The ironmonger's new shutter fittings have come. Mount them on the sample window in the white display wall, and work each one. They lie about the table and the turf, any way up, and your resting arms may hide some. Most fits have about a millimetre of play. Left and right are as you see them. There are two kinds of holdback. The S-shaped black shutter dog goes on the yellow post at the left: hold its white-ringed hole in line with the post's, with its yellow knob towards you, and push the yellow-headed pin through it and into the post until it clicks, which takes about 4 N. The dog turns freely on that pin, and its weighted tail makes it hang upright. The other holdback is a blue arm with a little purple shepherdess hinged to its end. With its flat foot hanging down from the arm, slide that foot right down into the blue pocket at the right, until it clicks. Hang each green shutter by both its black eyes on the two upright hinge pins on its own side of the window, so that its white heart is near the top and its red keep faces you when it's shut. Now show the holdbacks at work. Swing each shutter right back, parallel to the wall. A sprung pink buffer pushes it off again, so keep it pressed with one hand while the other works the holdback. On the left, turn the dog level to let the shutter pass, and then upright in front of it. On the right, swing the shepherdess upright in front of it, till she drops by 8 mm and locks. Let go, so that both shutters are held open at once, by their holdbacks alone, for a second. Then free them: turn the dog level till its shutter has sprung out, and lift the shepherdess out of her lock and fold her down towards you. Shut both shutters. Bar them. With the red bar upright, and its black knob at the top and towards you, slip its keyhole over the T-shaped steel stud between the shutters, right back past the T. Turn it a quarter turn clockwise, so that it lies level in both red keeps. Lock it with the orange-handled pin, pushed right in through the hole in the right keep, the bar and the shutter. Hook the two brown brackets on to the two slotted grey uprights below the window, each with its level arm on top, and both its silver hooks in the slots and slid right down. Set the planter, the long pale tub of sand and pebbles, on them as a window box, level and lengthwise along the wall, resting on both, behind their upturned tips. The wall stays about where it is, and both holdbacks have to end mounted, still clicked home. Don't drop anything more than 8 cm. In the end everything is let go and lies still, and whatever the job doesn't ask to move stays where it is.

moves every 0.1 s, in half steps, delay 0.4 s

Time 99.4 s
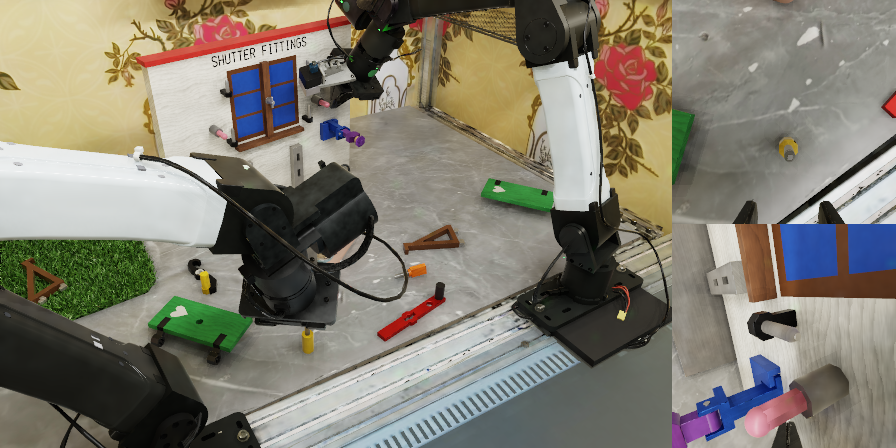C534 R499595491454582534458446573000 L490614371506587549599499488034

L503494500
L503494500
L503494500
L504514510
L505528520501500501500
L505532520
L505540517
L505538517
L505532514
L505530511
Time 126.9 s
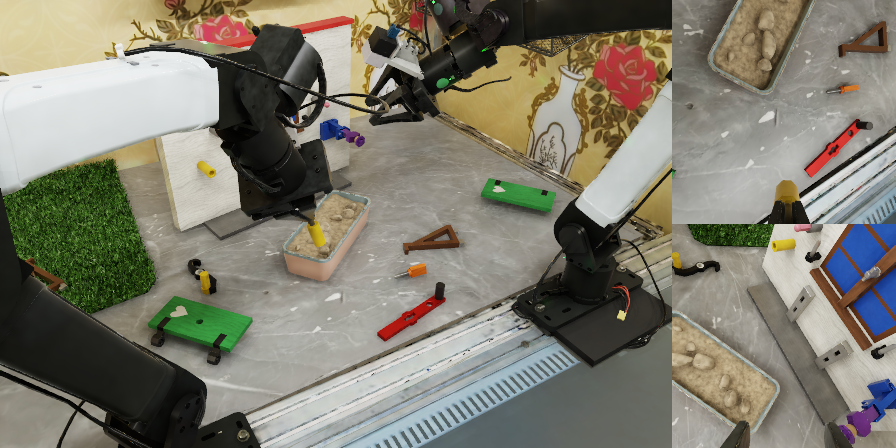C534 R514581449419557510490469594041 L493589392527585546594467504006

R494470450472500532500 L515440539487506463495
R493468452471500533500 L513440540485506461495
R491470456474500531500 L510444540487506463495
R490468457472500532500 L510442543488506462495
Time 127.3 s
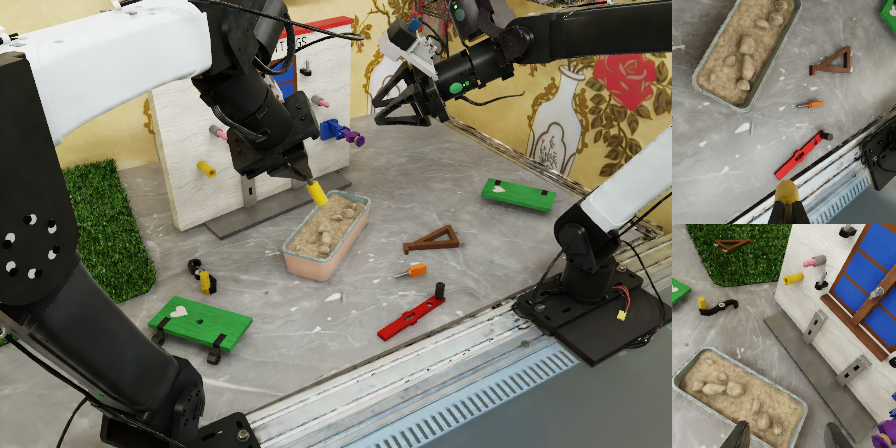C534 R516577441411546507497479598041 L492579400539582542588453509006

R490464460472502532500 L509444544487506460495
R490466463474502531500 L507446543488504462495
R488464467475504532500 L505446548488504462495
R486464474475506532500 L505450545487504460495
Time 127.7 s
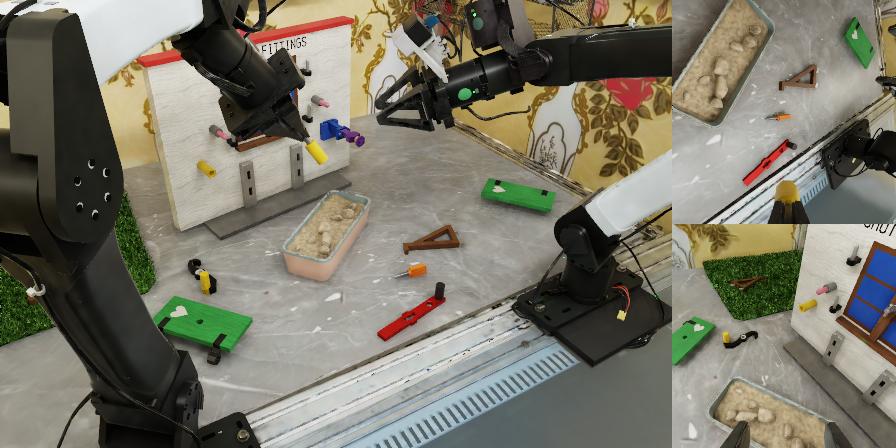C534 R516573433405532503501492600041 L491570410552576539578439514006

R488468481478508529500 L503452547488504462495
R492472491484508524500 L506466530489504469495
R489466491481508526500 L513480507489504477495
R486464491479510531500 L516486493492506483495
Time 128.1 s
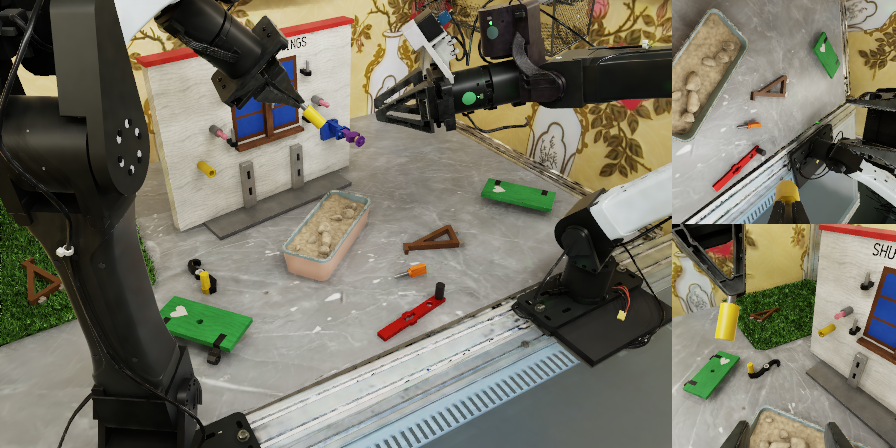C534 R514570425402519499500505600041 L489562420563568538567428517006

R486466488478508529500 L513488493493504487495
R483468497482510525500 L511490497496504490495
R483468505488510522500 L510490499496502490495
R480476508491510517500 L510492499496502490495
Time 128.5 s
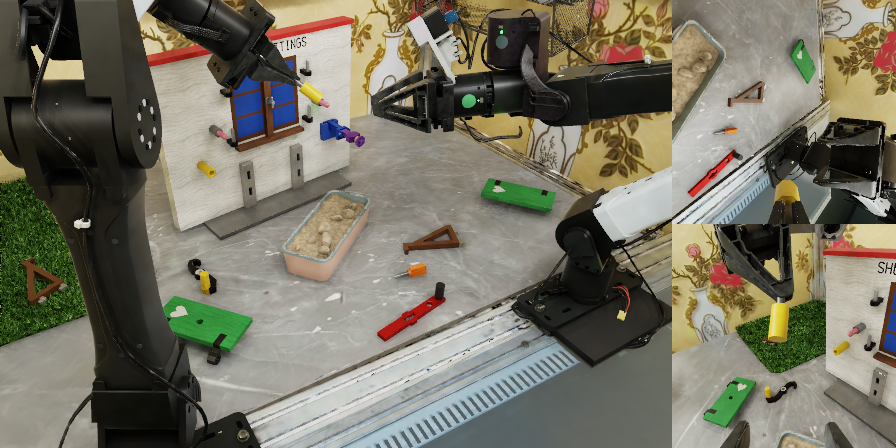C534 R513567422400508499500515599041 L488559425569563536561423520006

R481486509493508513500 L510494499496502490495
R481490509493508510500 L508494500497504491495
R481492509493508510500 L508494500497504491495
R484490507496506510500 L508494500497504491495
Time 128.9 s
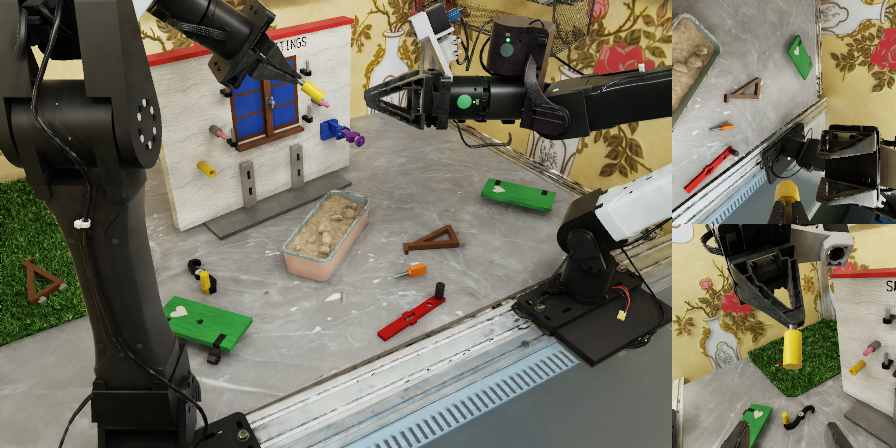C534 R510562420400498500499522598041 L488558424569563536560423520006

R491490505498506510500 L508494500497504491495
R496492507498506507500 L508494500496504493495
R498494507500504506500 L508494500496504493495
R498500507 L506496500497502494495
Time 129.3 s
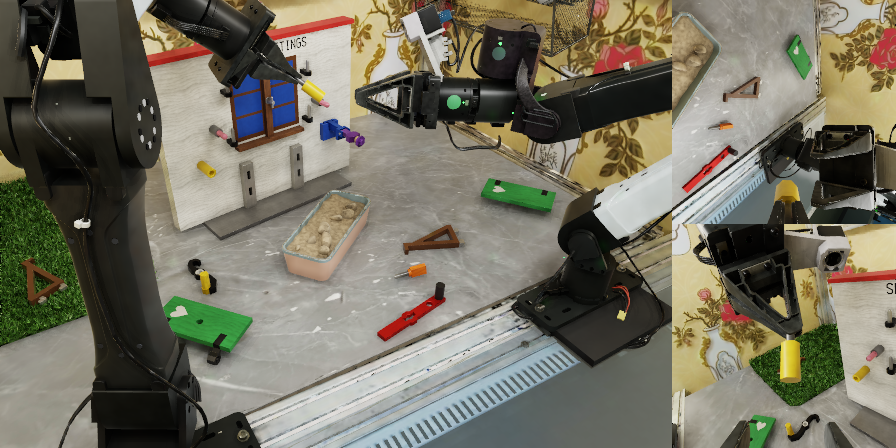C534 R507562420400496501500526597041 L488558424570563535560422520006

R500500506 L506498497497502494495
R498502504 L506498497
R498504504 L506498497
R498504504 L504498499
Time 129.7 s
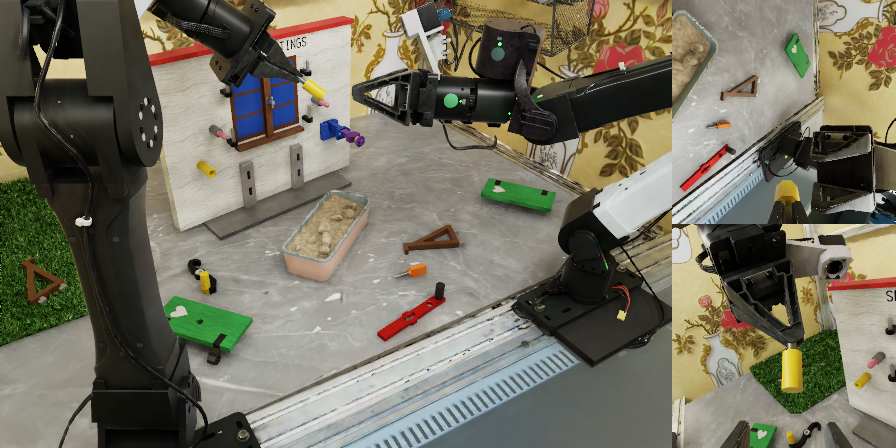C534 R507561420400494502500526597041 L489558424570562535559422520006

R498504507 L504498499
R500504506 L504498499
R500504506
R498504504
R498504504
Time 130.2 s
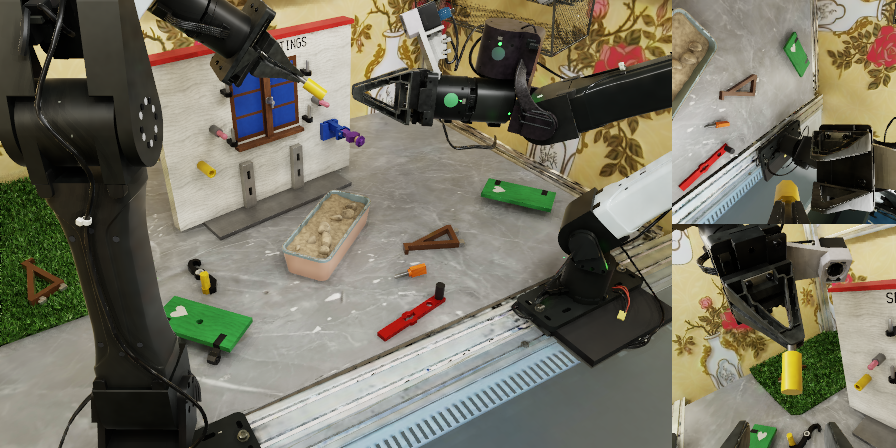C534 R507561420400493502500526597041 L489558424571562534558421520006

R477504505498504504500
R459504506498504504500
R462500506500506506500
R463488510501506507500
R469466511502508514500
R473458509504506516500
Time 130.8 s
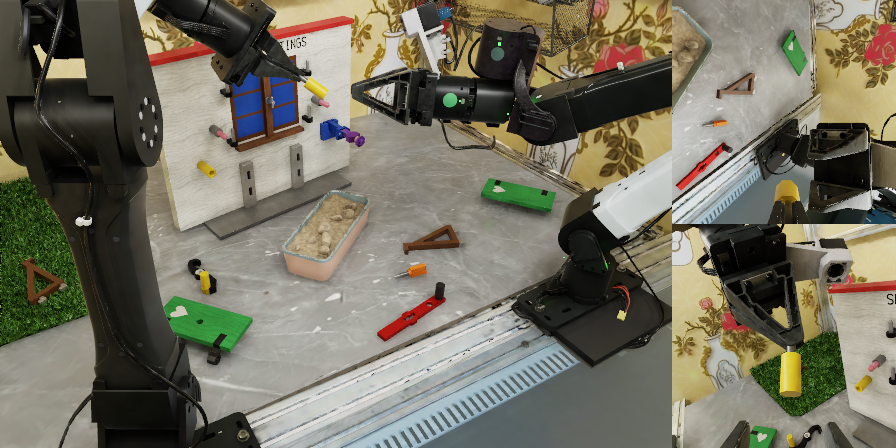C534 R505561420400493502500526597041 L489557424572561534558421520006

R473466509504506513500
R479468509503506511500
R477470508503504511500
R477472508503504509500
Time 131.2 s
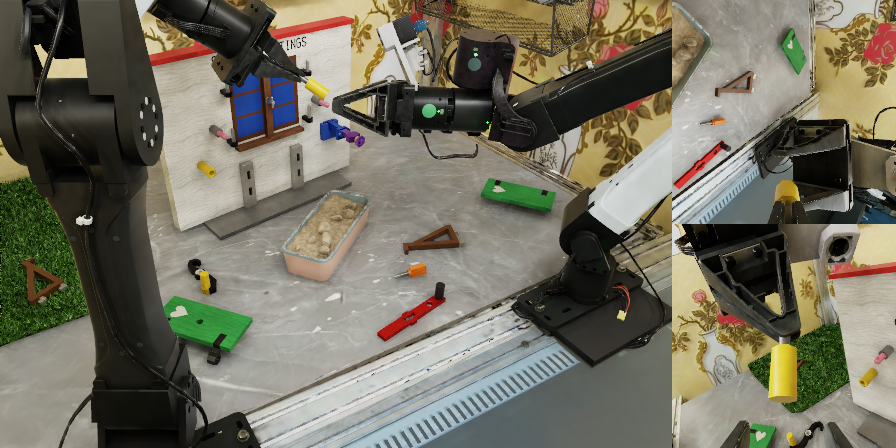C534 R499565420400496502501527596041 L489558424572561533557421521006

R477474508503504509500
R477474505503504509500
R480478505503504509500
R487480507501504507500
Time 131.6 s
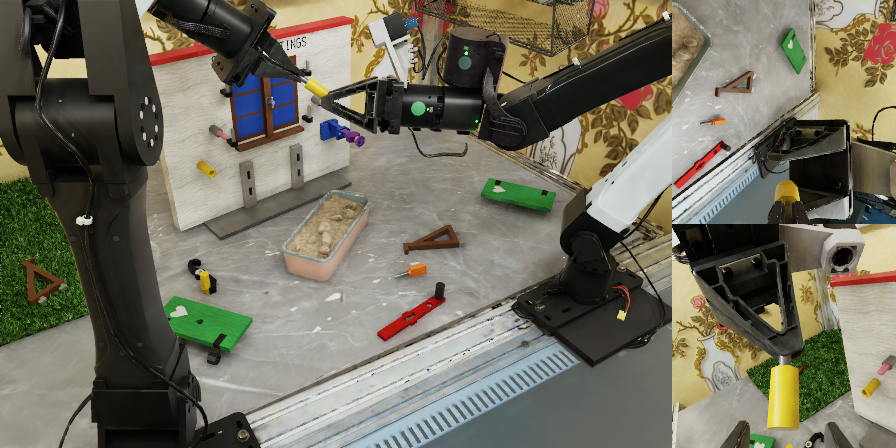C534 R496564421400494502501527596041 L489558424572561533557421521006

R493478507501504507500
R494476506503504509500
R494478506501504507500
R494480506501504507500
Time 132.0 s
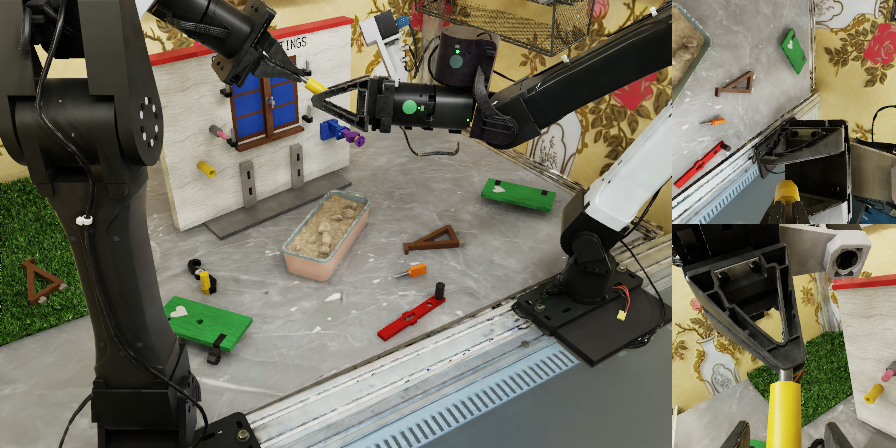C534 R494564421400494502501527596041 L489557424572561533557421521006

R494480506501504507500
R494480506501504507500
R494480506501504507500
R494480506501504507500
R494480506501504507500
R496480504501502507500
R496482504503502506500
R497488503
R497494503
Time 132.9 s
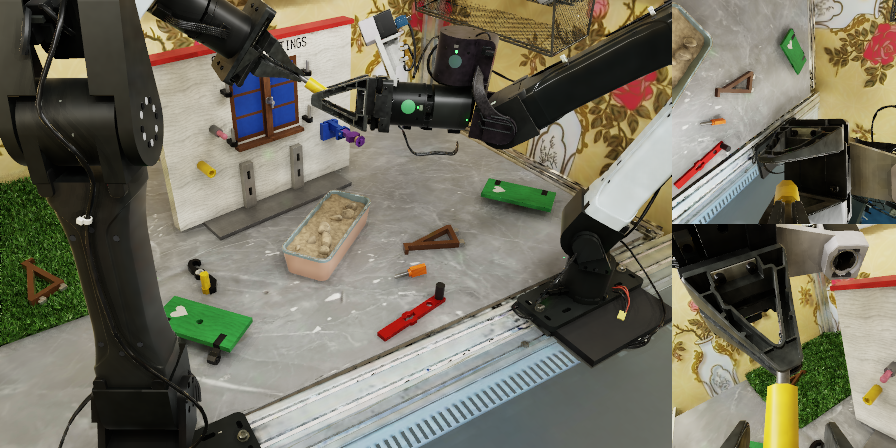C534 R493563421400494503501527596041 L489557424572561533557421521006

R497496503
R499496501
R499496501
R499496501
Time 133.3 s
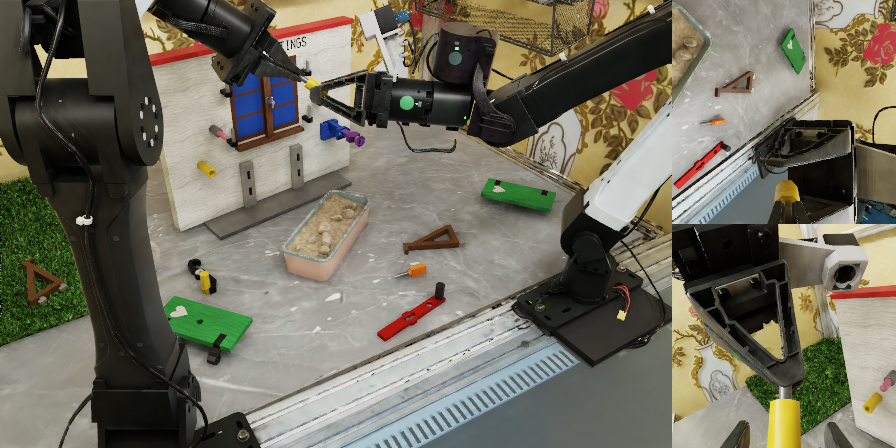C534 R493561421400492504501527596041 L489557424572561533557421521006

R499496501
R499496501
R499496501
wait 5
R500500500500500500460
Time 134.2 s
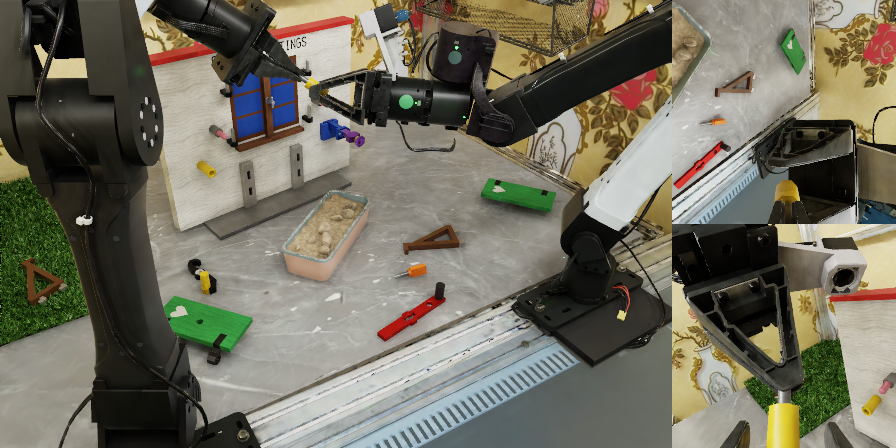C534 R493561422400491504502526596041 L489557424572561533557421521006

R500500500500500500460
R500500500500500500481
R500500500500500500486
R500500500500500500486
R500500500500500500486
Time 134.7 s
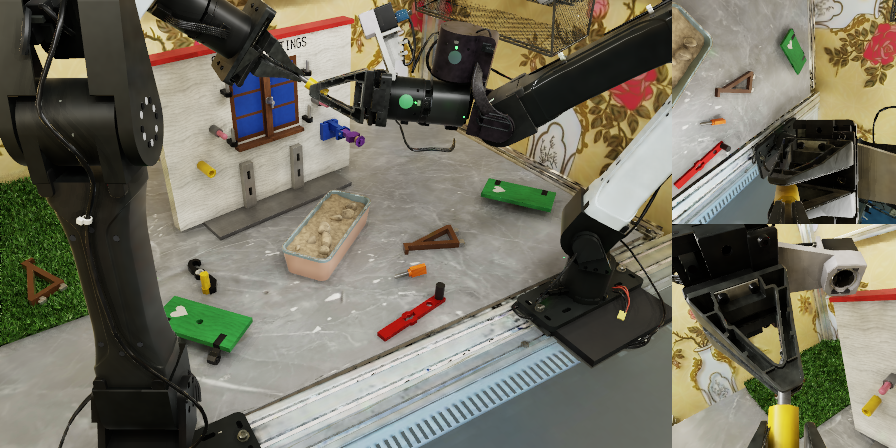C534 R493561421400491504501526596017 L489557424572561533557421521006

L500500500500500500516
L500500500500500500516
L500500500500500500513
hold
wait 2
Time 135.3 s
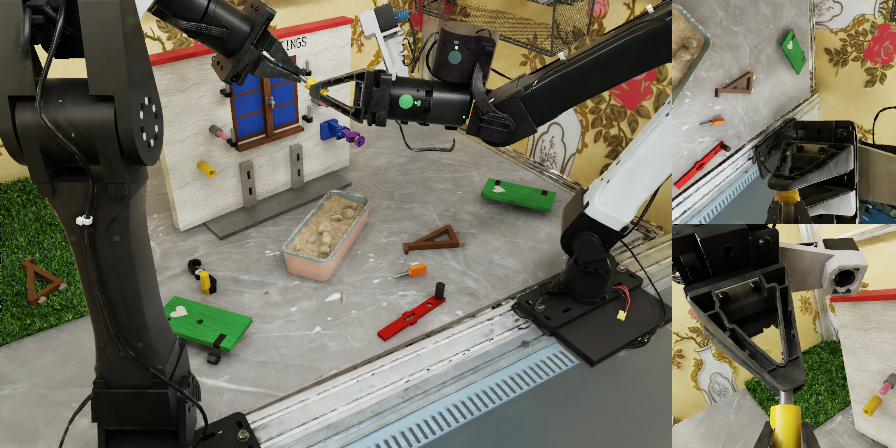C534 R493561421400491504501526596014 L489557424572561533557421521020

L482486490
L464470482
L451458475
L450456468
L453494451508508509518
L453526439518510516518
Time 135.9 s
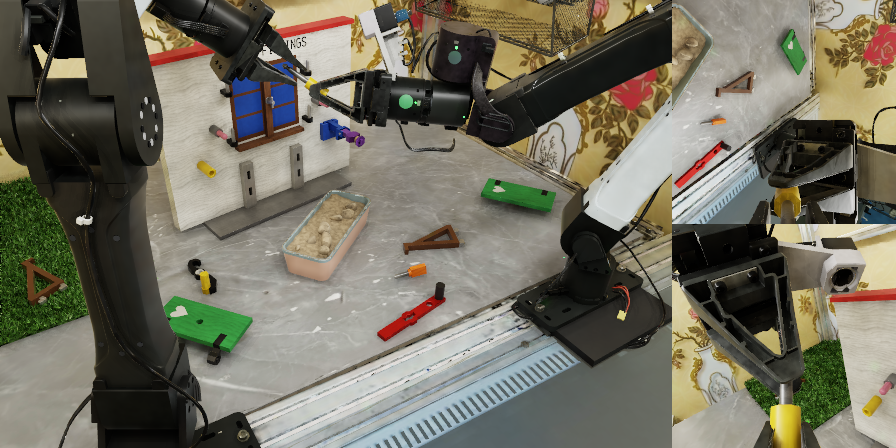C534 R493561421400491504501526596014 L488556424572561534557421521021

L467538443517510517509
L466532447529510522500
L459530457540510528500
L461536465535508528500
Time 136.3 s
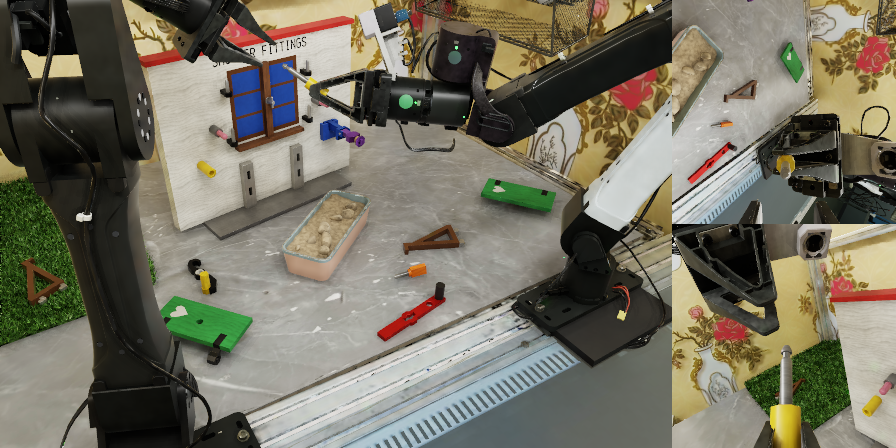C534 R493561421400491504501526596014 L477552420569562537559422520038

L458542471536506532500
L457548475539508535500
L458550476535506533500
L455552476536506535500
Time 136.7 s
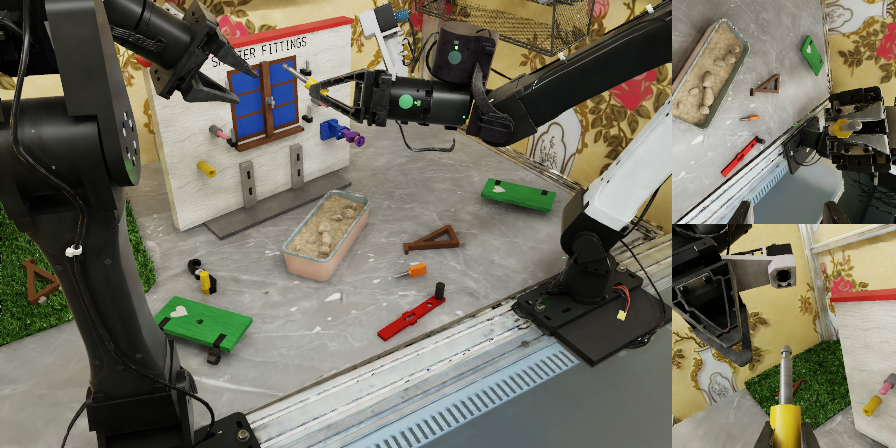C534 R493561421400491504501526596014 L471559411565563542565425511038

L458556479539508538500
L461558479535506536500
L461562482533506538500
L459564486534506539500
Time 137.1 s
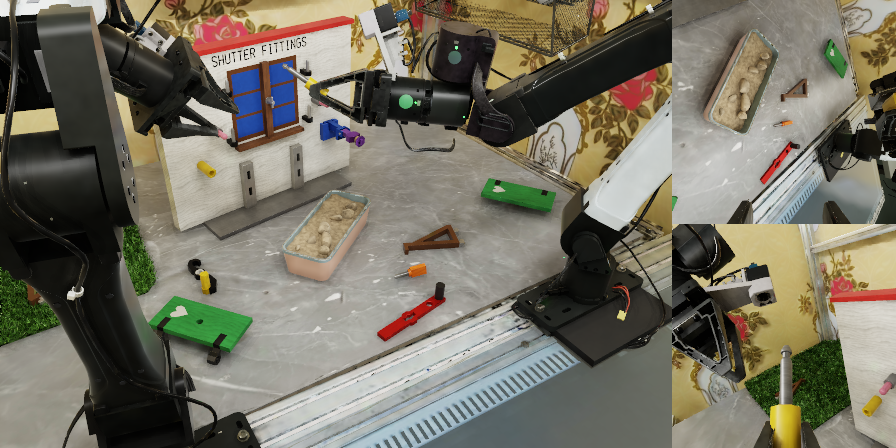C534 R493561421400491504501526596014 L466566406559565548573432502038

L459566486532506539500
L461570488530506540500
L462570492532506542500
L462572492530506543500
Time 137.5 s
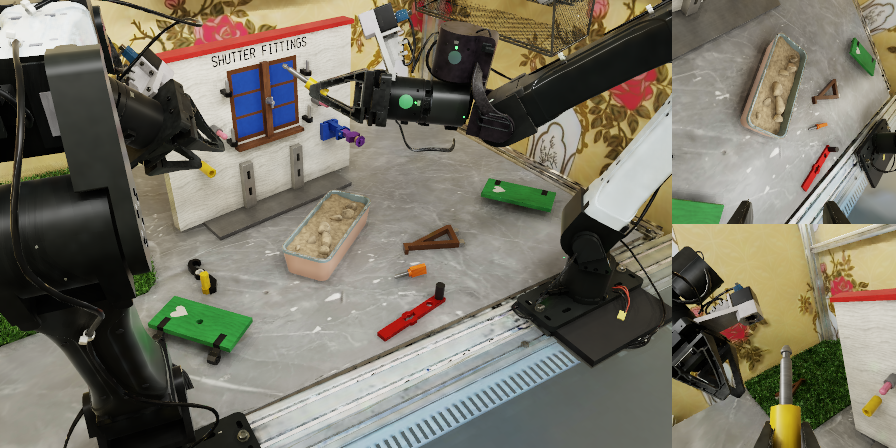C534 R493561421400491504501526596014 L460578401550566556582444491038

L463574493529504542500
L465574498529504545500
L466576499529504545500
L467578503526504544500
